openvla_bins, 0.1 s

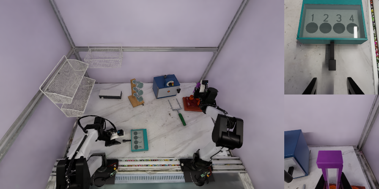R 436 -46 928, 0 -57 82, 100 0 0, 20. L -157 310 801, 64 44 63, 8 78 -63, 42. Camera 882, 1 -63 -78

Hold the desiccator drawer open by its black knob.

128 129 130 128 128 129 54 132 131 132 128 129 127 117
